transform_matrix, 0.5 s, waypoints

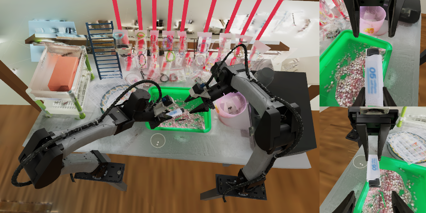R 267 -51 191, -34 78 -52, 92 40 -1, 54. L 231 34 162, 33 -78 -53, -92 -40 2, 25. Camera -125 49 871, 48 3 -87, 10 -99 2
right matrix: -0.198 0.919 -0.342 0.267 0.480 0.395 0.784 -0.051 0.855 -0.008 -0.519 0.191; gripper: 0.054
left matrix: 0.226 -0.915 0.334 0.231 -0.479 -0.403 -0.780 0.034 0.848 0.017 -0.529 0.162; gripper: 0.025

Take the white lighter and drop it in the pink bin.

right matrix: -0.197 0.919 -0.341 0.252 0.481 0.394 0.783 -0.013 0.854 -0.010 -0.520 0.168
left matrix: 0.226 -0.915 0.334 0.231 -0.478 -0.403 -0.780 0.034 0.849 0.016 -0.528 0.162; gripper: 0.020
